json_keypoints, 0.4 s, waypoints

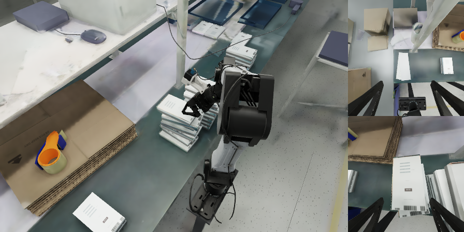R 216 -508 210, 64 13 -76, 2 -99 -16, 93. L 275 357 422, 50 -2 -87, -2 -100 1, 95. Camera -44 -4 834, 35 -53 -77, -82 -57 1
{"right": {"points": [139.8, -524.4, 301.0, 215.3, -452.5, 218.9, 217.6, -564.5, 201.3]}, "left": {"points": [215.5, 358.9, 526.5, 274.3, 299.7, 422.9, 276.3, 414.2, 422.0]}}

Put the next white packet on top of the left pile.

{"right": {"points": [144.0, -530.9, 302.7, 222.4, -456.6, 225.2, 228.1, -569.6, 207.3]}, "left": {"points": [215.5, 358.8, 526.6, 274.2, 299.6, 423.0, 276.3, 414.2, 422.1]}}
